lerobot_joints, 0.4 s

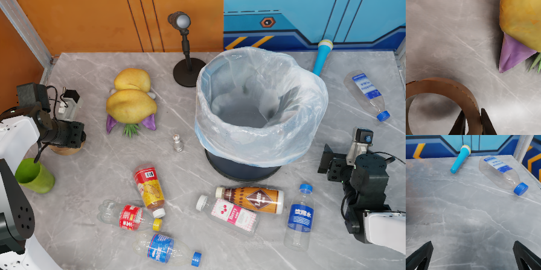R joints 1 89 21 42 8 4, 377 -321 67, 89 -12 -45, -13 -99 0, 93. L joints 15 111 78 -37 12 22, 428 386 55, 37 -12 -92, -17 -98 6, 17. Camera -4 -5 854, 48 6 -88, 2 -100 -5
{"right_j1.pos": 0.6, "right_j2.pos": 89.4, "right_j3.pos": 20.7, "right_j4.pos": 41.7, "right_j5.pos": 7.5, "right_j6.pos": 3.9, "right_grip.pos": 100, "left_j1.pos": 15.2, "left_j2.pos": 110.9, "left_j3.pos": 78.3, "left_j4.pos": -37.5, "left_j5.pos": 11.9, "left_j6.pos": 22.4, "left_grip.pos": 18}

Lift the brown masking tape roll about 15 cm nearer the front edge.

{"right_j1.pos": 0.6, "right_j2.pos": 89.4, "right_j3.pos": 20.7, "right_j4.pos": 41.7, "right_j5.pos": 7.5, "right_j6.pos": 3.9, "right_grip.pos": 100, "left_j1.pos": 14.6, "left_j2.pos": 111.2, "left_j3.pos": 74.0, "left_j4.pos": -29.1, "left_j5.pos": 8.2, "left_j6.pos": 17.3, "left_grip.pos": 0}
